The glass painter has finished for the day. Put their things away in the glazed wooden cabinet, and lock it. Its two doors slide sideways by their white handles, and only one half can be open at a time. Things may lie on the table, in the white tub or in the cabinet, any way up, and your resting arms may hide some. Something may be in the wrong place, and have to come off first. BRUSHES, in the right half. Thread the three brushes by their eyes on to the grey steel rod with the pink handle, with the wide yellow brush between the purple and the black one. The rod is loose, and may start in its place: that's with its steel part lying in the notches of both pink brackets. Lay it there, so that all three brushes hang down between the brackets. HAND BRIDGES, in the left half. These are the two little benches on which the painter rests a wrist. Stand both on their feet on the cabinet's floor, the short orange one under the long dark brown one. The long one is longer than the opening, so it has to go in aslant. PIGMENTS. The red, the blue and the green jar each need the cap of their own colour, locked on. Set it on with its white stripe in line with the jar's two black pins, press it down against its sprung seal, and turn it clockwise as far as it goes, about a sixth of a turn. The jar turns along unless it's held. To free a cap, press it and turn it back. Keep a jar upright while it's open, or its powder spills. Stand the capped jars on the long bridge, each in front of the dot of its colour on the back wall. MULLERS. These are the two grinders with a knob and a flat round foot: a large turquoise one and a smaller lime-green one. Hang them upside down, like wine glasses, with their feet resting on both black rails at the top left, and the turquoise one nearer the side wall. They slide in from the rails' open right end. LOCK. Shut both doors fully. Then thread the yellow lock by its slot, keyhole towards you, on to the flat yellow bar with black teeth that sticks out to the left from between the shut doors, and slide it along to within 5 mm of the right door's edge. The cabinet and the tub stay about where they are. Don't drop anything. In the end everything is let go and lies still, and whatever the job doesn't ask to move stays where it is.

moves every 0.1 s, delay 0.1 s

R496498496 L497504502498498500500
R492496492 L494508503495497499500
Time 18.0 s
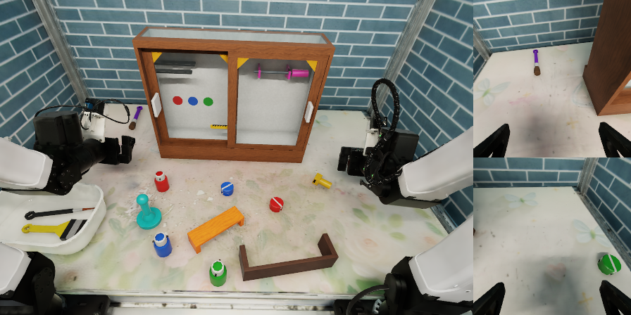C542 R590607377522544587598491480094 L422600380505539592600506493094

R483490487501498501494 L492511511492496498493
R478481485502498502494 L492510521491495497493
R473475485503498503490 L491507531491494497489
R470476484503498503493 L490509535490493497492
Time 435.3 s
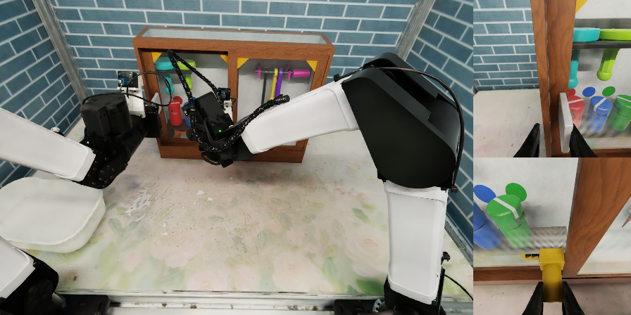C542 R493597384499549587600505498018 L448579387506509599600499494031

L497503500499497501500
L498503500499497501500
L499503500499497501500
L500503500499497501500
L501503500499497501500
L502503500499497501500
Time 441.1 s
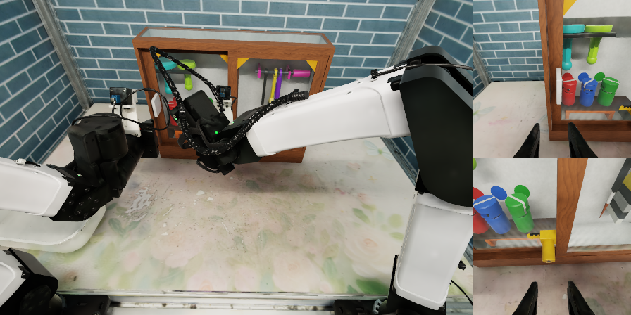C542 R494590372502549587600503496030 L449579370500510600600501500031

L503498500
L502499500
hold
hold
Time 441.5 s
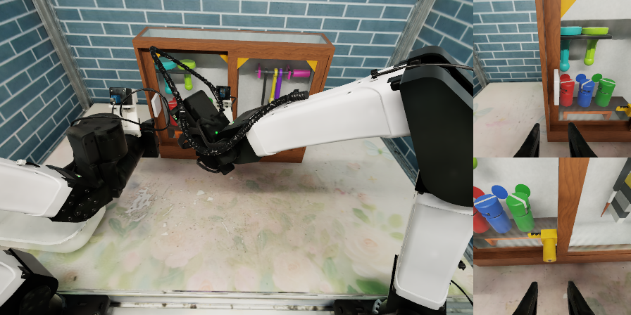C542 R494590372501549587600503497030 L449579370502509600600500498031

hold
hold
L500502501
L500502501
hold
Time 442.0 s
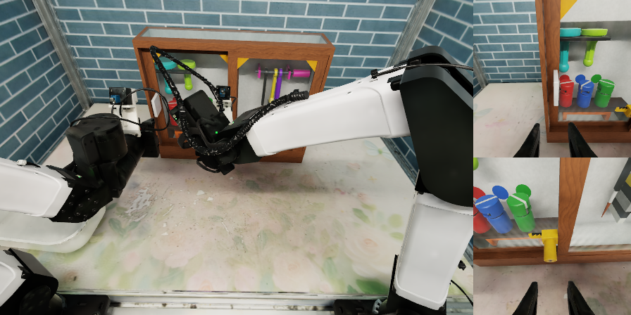C542 R493590372501549587600504497030 L450579370502508600600500498031

hold
hold
hold
hold
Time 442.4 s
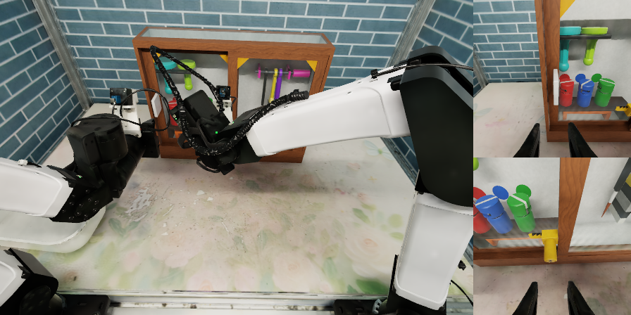C542 R493590372501549587600504497030 L450579370502509600600500498031

hold
hold
hold
hold
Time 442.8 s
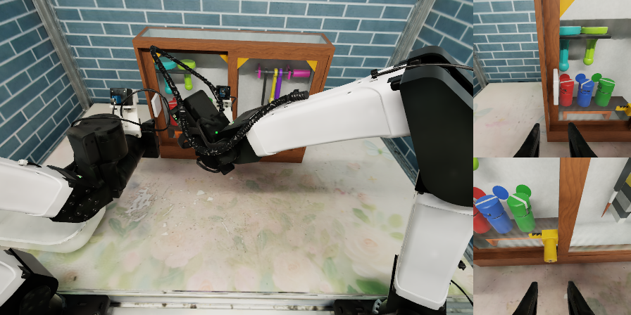C542 R493590372501549587600504497030 L450579370502509600600500498031

hold
hold
hold
hold
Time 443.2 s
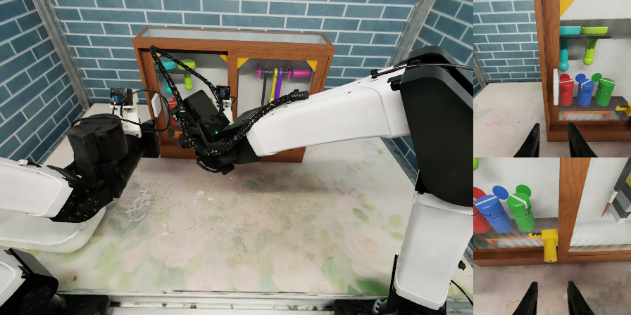C542 R493590372501549587600504497030 L450579370502509600600500498031

done
